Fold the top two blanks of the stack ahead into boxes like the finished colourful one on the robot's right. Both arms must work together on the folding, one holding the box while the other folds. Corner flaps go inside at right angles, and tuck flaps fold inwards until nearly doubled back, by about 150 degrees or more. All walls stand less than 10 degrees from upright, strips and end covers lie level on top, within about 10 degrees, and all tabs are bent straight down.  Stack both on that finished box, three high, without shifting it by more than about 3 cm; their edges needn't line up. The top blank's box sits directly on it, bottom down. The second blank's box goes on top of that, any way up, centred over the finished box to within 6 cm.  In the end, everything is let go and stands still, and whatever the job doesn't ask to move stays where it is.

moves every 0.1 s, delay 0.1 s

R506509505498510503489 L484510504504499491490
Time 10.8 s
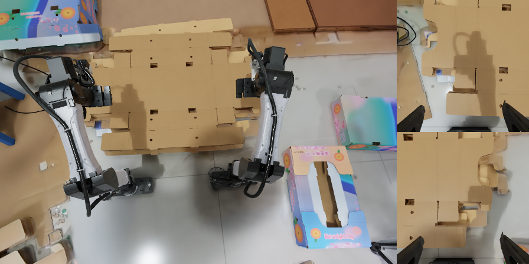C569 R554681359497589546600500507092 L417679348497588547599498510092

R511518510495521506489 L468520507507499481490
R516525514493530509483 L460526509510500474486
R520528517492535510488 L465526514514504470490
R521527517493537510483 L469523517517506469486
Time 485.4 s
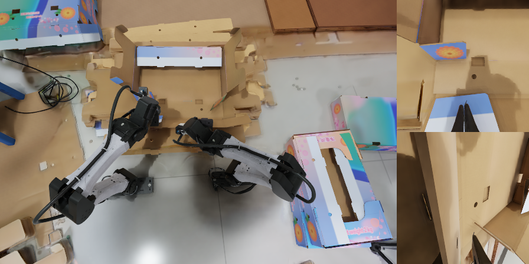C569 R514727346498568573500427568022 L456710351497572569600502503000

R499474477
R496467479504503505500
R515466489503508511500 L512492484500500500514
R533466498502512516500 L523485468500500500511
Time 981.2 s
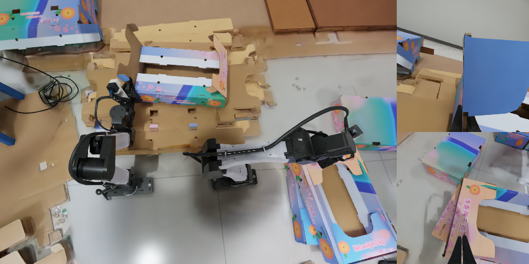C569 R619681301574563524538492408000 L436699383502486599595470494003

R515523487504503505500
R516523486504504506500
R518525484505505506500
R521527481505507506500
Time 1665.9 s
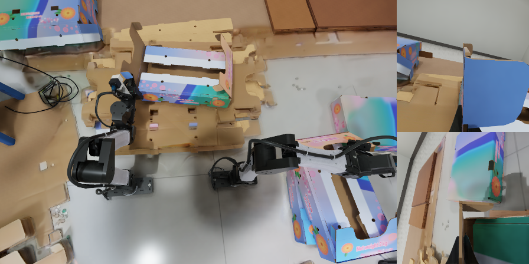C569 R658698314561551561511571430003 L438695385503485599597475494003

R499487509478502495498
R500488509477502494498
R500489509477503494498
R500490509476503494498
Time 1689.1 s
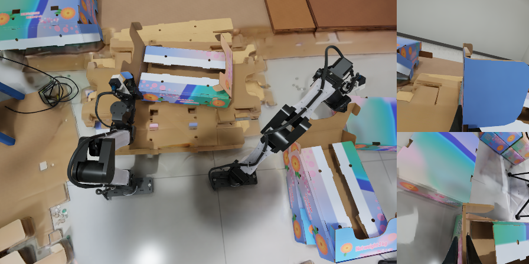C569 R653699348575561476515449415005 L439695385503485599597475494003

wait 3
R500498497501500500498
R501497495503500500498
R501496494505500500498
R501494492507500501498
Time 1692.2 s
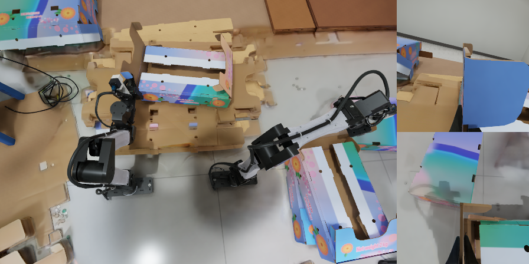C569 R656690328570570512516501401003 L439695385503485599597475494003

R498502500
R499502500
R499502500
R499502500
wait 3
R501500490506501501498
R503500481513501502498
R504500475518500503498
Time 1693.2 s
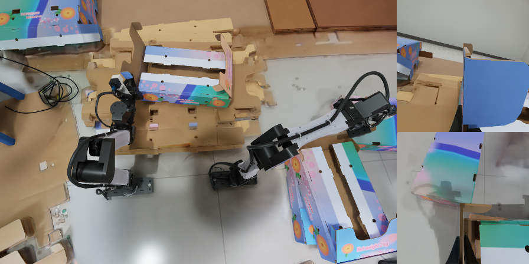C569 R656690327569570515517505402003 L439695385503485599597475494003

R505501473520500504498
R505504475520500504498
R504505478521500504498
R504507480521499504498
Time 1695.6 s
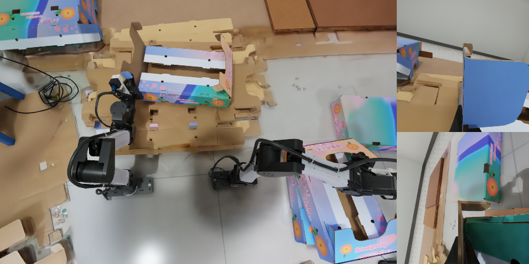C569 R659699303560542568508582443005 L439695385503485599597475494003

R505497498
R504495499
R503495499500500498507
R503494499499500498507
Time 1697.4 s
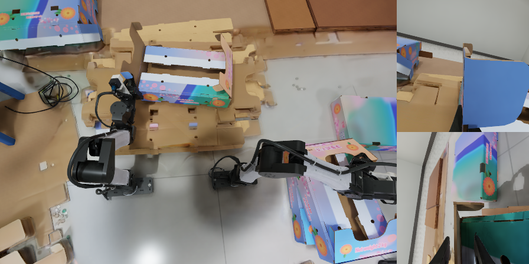C569 R658700300560543568504583444027 L439695385503485599597475494003

R486477490498498493500
R489478495498497493500
R490481497499497494500
R490483497499498495500
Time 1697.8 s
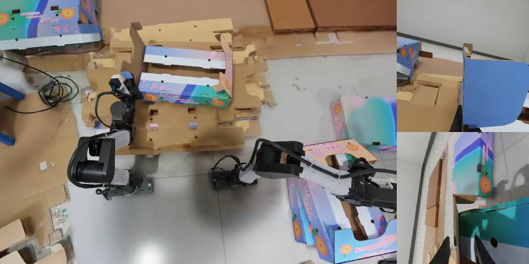C569 R655697295560543568504583444027 L439695385503485599597475494003

R490484496499498496500
R490482496499499495500
R491482496499498494500
R490483497499498495500
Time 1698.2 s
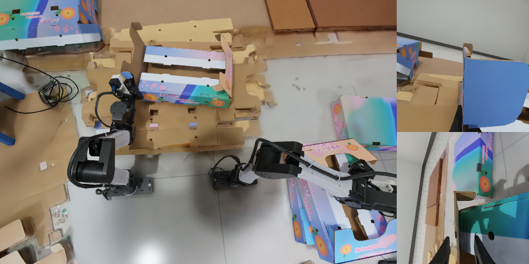C569 R653696293560543568504583444027 L439695385503485599597475494003

R491485499499498495500
R493486500499499495500
R494487502500499496500
R494488502500499496500
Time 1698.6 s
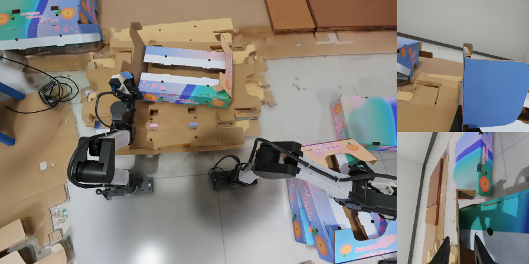C569 R652695292560542568506582444027 L439695385503485599597475494003

R495489502500499497500
R495490502500499497500
R496491502
R497495501
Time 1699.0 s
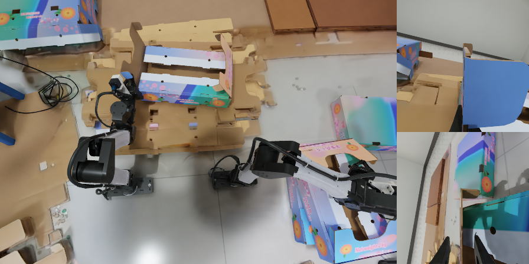C569 R651693292560541568508582444027 L439695385503485599597475494003

R499499501
hold
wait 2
R500494499497499499494
R500486497493498498494
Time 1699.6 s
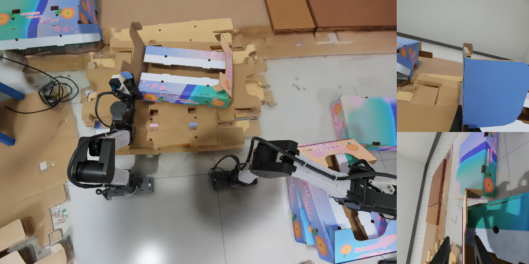C569 R651692293560541569508582444026 L439695385503485599597475494003

R499477494485498497485
R499475490478498497488
R498495497473499501492
R499515505471500504500
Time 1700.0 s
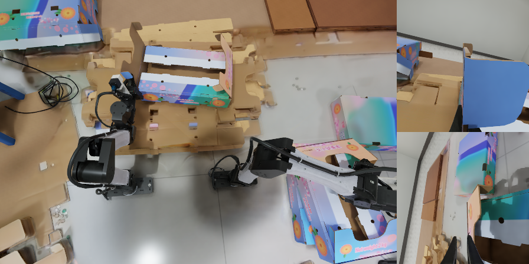C569 R647683292558549565509575435009 L439695385503485599597475494003

R494525519470499506500
R489519526469499504500
R483509528468498500500
R480507527468498499500
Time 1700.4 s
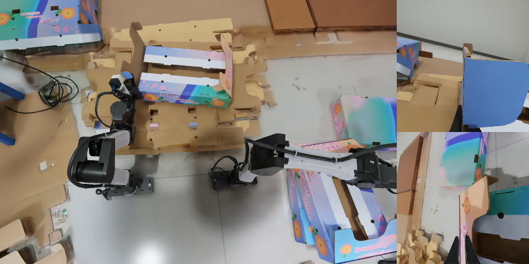C569 R645686301553567552512555417006 L439695385503485599597475494003

R481510520469499498495
R483512515468500497495
R489525503469502498500
R494535495469504499500
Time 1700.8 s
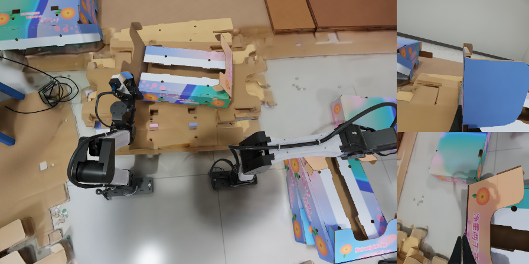C569 R637685313554576536522528407000 L439695385503485599597475494003

R501540487473505501500
R504537487478505502500
R505529485485505501500
R505525486490504501500
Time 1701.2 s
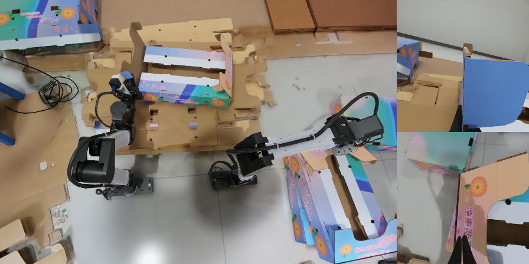C569 R635693312555582518522507403000 L439695385503485599597475494003

R504523486493503501500
R503521487495502501500
R502518488496502501500
R501515489497503501500
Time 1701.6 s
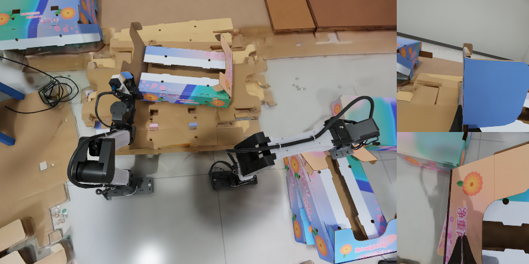C569 R636699310554583514521503402000 L439695385503485599597475494003

R501513490498503500500
R502514490498503500500
R501514490498503501500
R501515491497503501500
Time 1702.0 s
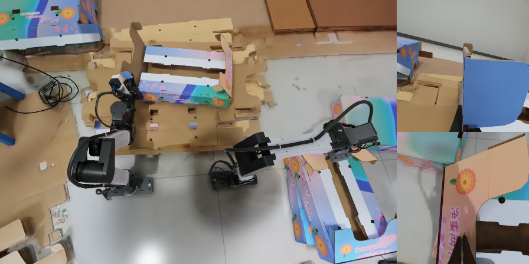C569 R637701308555583513520502402000 L439695385503485599597475494003

R501515492498503501500
R501515492498503501500
R501515491498504501500
R501515492498503501500
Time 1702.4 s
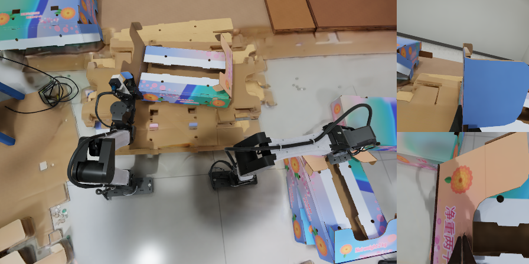C569 R637703306555583512519502402000 L439695385503485599597475494003

R500516492498503501500
R500517493498503501500
R500514494498503501500
R499511495498502501500
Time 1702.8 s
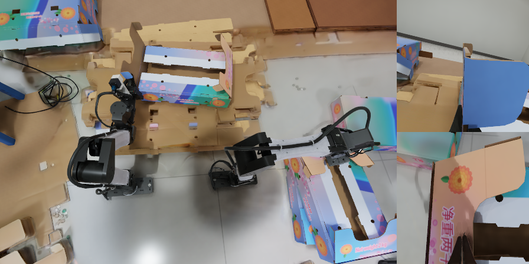C569 R637706305555583511517502402000 L439695385503485599597475494003

R500509495498502501500
R500508495498502501500
R500508495498502501500
R500508495498502501500
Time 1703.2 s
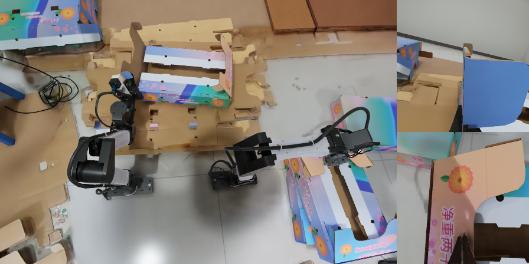C569 R637706305555583511517502402000 L439695385503485599597475494003

R500507496498502501500
R500505497
R500503498
R500503499
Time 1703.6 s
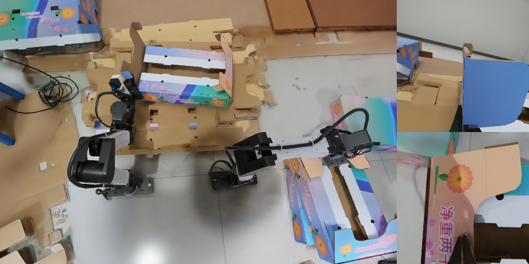C569 R637708305555583510517501401000 L439695385503485599597475494003

hold
hold
hold
hold
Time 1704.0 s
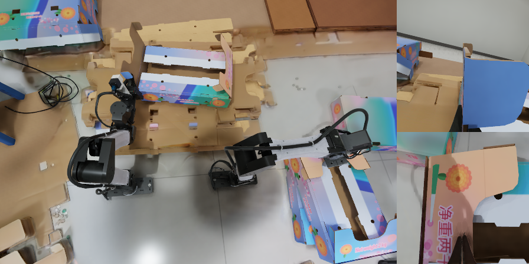C569 R637708304555583509516500401000 L439695385503485599597475494003

hold
R500501500
R501502500
R500503500
R500504500
R500503500
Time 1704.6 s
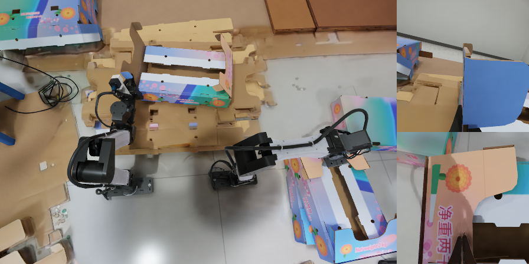C569 R637709304555583509516500401000 L439695385503485599597475494003

hold
R500496500
R500491500
R501486500
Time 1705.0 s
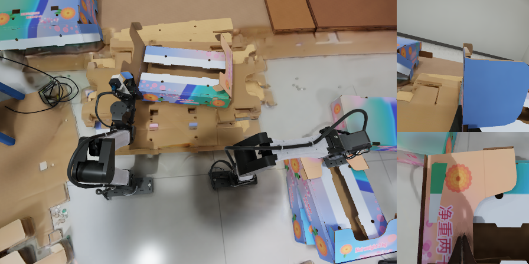C569 R637709304555583509516500401000 L439695385503485599597475494003

R502480500
R506476492501502497500
R508477483501503497500
R508477471501506499500
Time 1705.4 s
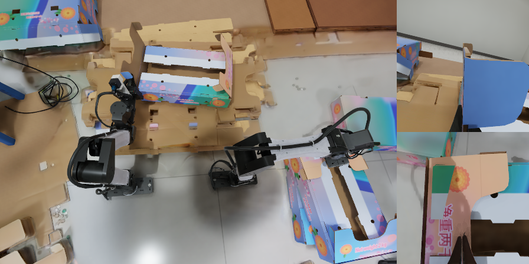C569 R637706302554584508514500401000 L439695385503485599597475494003

R509475466501507499500
R509476468501506499500
R508477468501506499500
R508477467501506499500
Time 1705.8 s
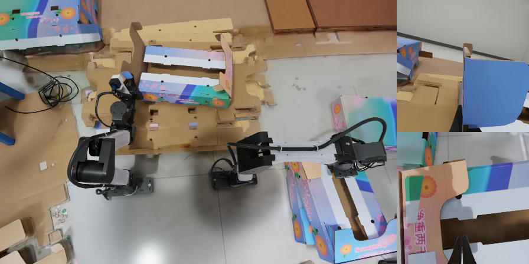C569 R638700290555584501502500400000 L439695385503485599597475494003

R509478469501505498500
R510478469501505497500
R510478467500505497500
R509479469500505498500
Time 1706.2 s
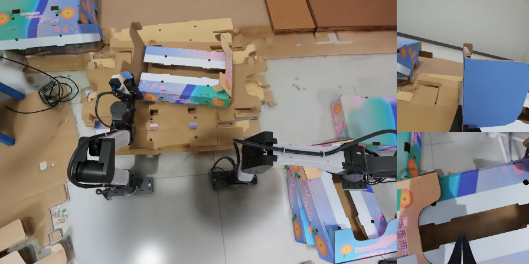C569 R640694278555583495492500400000 L439695385503485599597475494003

R510481467500505498500
R512483465501505498500
R512485467501505498500
R512488466500505498500
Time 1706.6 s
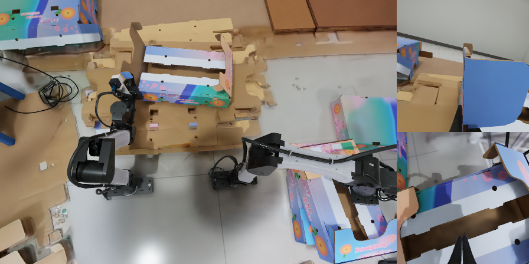C569 R643690265556582489482500402000 L439695385503485599597475494003

R511490465500505499500
R510491465501504499500
R509493464501504499500
R509494463501504499500
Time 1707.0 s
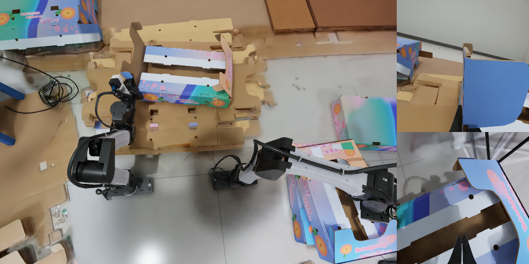C569 R646688253555582484473500404000 L439695385503485599597475494003

R508495465501504499500
R507498464501504499500
R506499462501504500500
R505500464501504500500
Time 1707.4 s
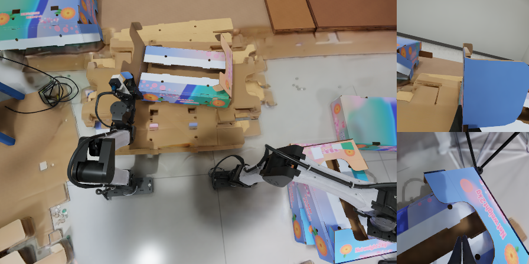C569 R648688239553582480464500407000 L439695385503485599597475494003

R504504464501505500500
R503509464501506500500
R502508470501505500500
R503512480500508499500
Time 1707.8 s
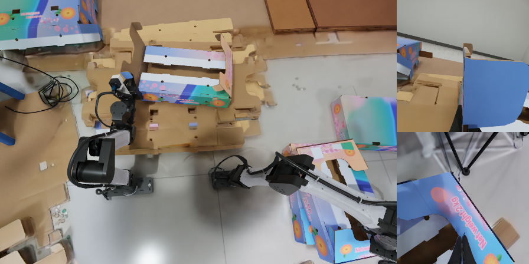C569 R648692227549584476457500410000 L439695385503485599597475494003

R504515489499510499500
R500518499500508500500
R495516504501506501500
R497506510
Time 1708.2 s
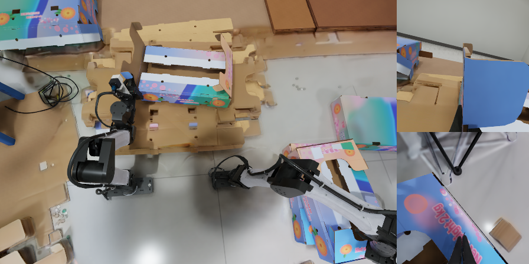C569 R649700222546584473449500414000 L439695385503485599597475494003

R498498512
R498494512498500497500
R498494510498499497500
R498496509
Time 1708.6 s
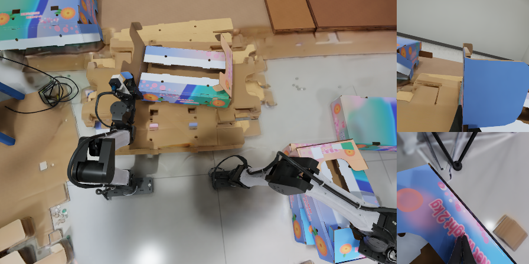C569 R649704225546584472448500415000 L439695385503485599597475494003

R499497509
R499498509
R499498508
R499495507
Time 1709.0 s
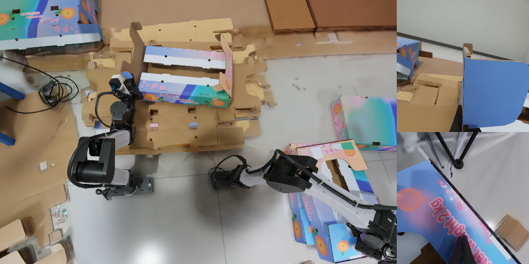C569 R648706226546584472448500415000 L439695385503485599597475494003

R499495506
R499496506499498498500
R500495506
R500496506
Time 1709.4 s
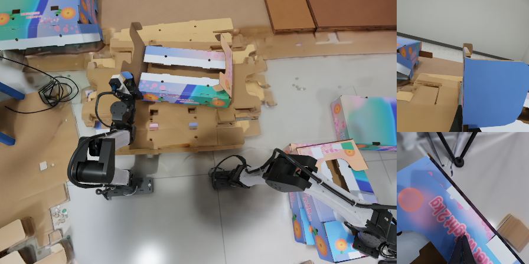C569 R648708227546584472448500415000 L439695385503485599597475494003

R500497506
R500495506
R500493506
R501490505
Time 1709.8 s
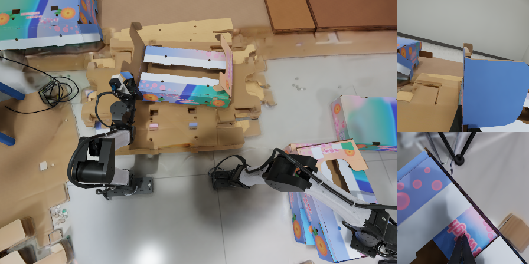C569 R648710227546585472448500414000 L439695385503485599597475494003

R501490505499498498500
R501489505499498498500
R501489505499498498500
R501490504
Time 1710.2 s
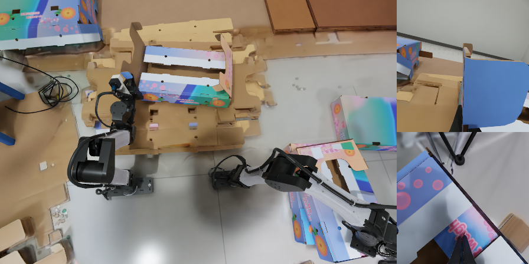C569 R648710228546584472448500414000 L439695385503485599597475494003

R500493502
R500496501
hold
hold
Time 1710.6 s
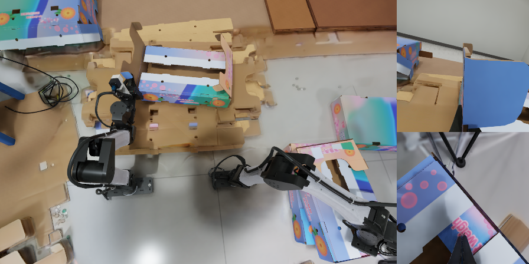C569 R648708228547583472449500414000 L439695385503485599597475494003

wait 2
R501498500
R500487501
R499475503
R499466505
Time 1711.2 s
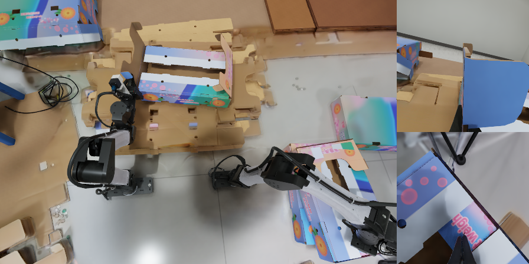C569 R647707229546585473449500414000 L439695385503485599597475494003

R498465508498500497500
R495466510
R494465511
R497474505499502498500
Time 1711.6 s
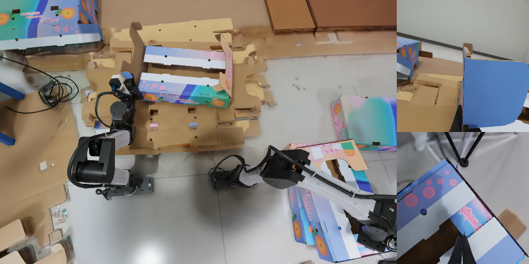C569 R645696233547584474451500413000 L439695385503485599597475494003

R500485500499503498500
R501496497500503499500
R500501498
R500501498
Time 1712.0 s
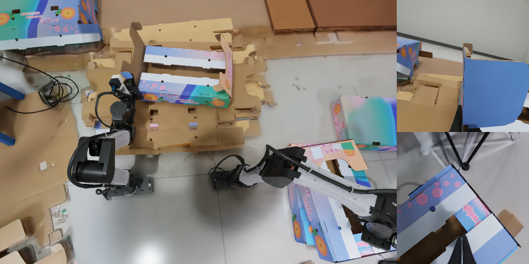C569 R645691234548583473451500413000 L439695385503485599597475494003

R500501497
R500501498
R500501498
R501501498
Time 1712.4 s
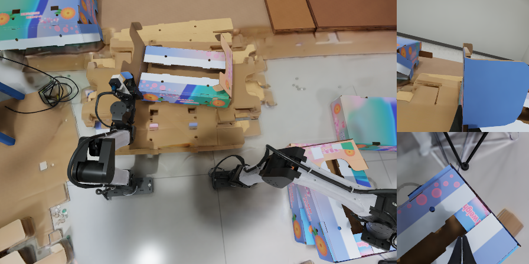C569 R645691234548583472450500413000 L439695385503485599597475494003

hold
hold
R500503499
R500503500
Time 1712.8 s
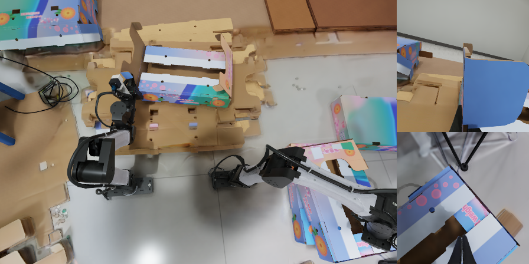C569 R645690234548583472449500414000 L439695385503485599597475494003

R507501511499496500514
R514499522498492499505
R524496544497486499500
R530493558495482499500
R530490567494481499507
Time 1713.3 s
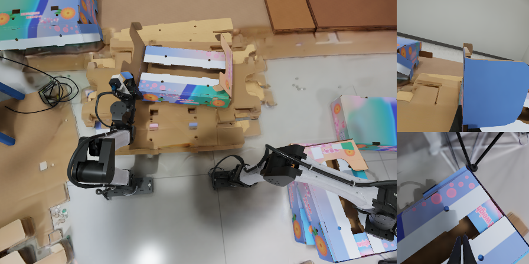C569 R650690244551583476458499409001 L439695385503485599597475494003

R528487568493481498507
R523487568493481498506
R519491568493481499500
R513493569492481499500
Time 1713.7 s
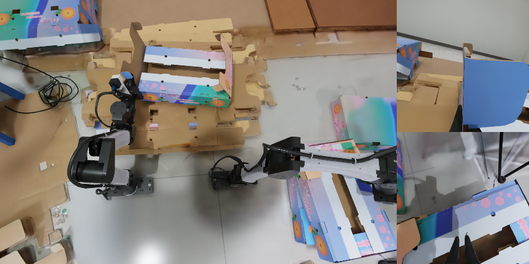C569 R659686269558580484480495402006 L439695385503485599597475494003

R510496570492482499500
R505497571493482499500
R502495570493482498500
R497496570493482498506
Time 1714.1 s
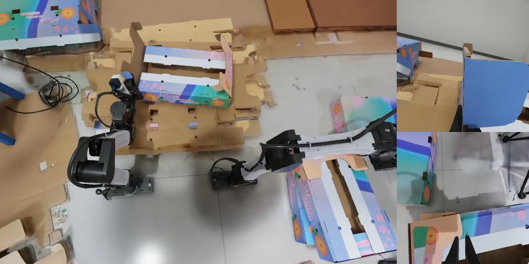C569 R661683295563578493502489401006 L439695385503485599597475494003

R494497570493482498506
R489497570493482497505
R486497569493482497500
R482497568493483496500
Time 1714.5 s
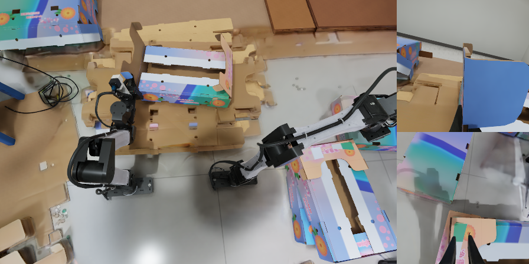C569 R657681321565576503524483404013 L439695385503485599597475494003

R480495567494483495500
R475495566494483495500
R473494565495483495500
R469494564496483494506
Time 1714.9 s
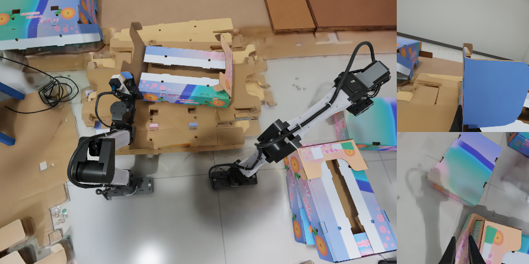C569 R648678345567573514543477413013 L439695385503485599597475494003

R466496562496483494506
R461497559496483494505
R458496557496483494500
R454496554496484493500
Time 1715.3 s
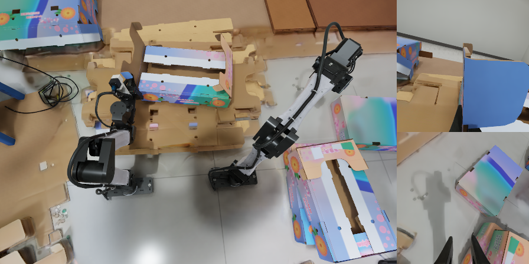C569 R633676367566570527559473424020 L439695385503485599597475494003

R452495552497484493500
R448496548497484493500
R446496545498484493500
R443497541498484493506
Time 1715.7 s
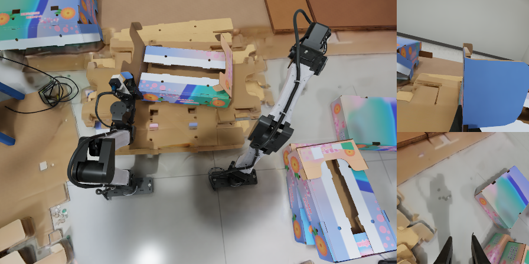C569 R614674384563567539572468439021 L439695385503485599597475494003

R441498538498484493506
R438498533498484493505
R436498529498484493500
R434498525499484493500
